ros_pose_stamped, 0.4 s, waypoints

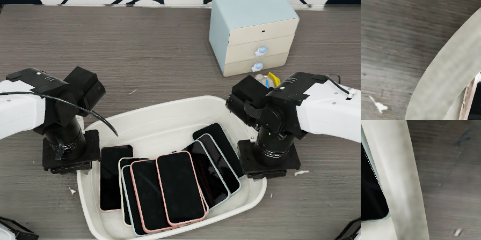R 167 -149 65, -2 1 -100, 11 -99 -1, 13. L 179 209 61, -3 1 -100, 20 -98 -1, 14. Camera -136 7 718, 55 0 -83, 0 -100 0
right_pose: {position: {x: 0.1666, y: -0.1493, z: 0.0647}, orientation: {x: -0.998, y: -0.055, z: 0.012, w: 0.006}}
right_gripper: {position: 0.0132}
left_pose: {position: {x: 0.1788, y: 0.2090, z: 0.0615}, orientation: {x: -0.995, y: -0.100, z: 0.015, w: 0.004}}
left_gripper: {position: 0.0136}

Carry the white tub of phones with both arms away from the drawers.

right_pose: {position: {x: 0.1677, y: -0.1517, z: 0.0555}, orientation: {x: -0.998, y: -0.059, z: 0.008, w: -0.003}}
right_gripper: {position: 0.0000}
left_pose: {position: {x: 0.1816, y: 0.2086, z: 0.0552}, orientation: {x: -0.995, y: -0.100, z: 0.002, w: 0.003}}
left_gripper: {position: 0.0002}
